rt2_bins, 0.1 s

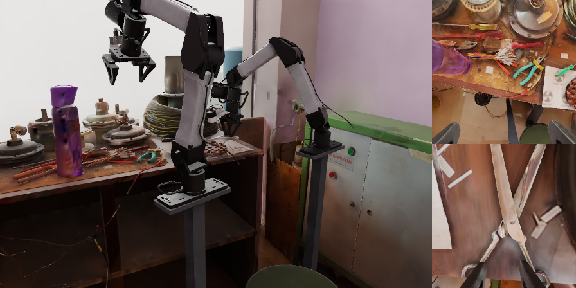R 354 -146 18, -1 18 -98, 98 -19 -5, 37. L 270 352 295, 44 -1 -90, -1 -100 0, 92. Camera -695 824 413, 73 -62 -30, -65 -76 0

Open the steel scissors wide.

0 128 128 127 128 128 128 151 128 128 128 128 128 128 0
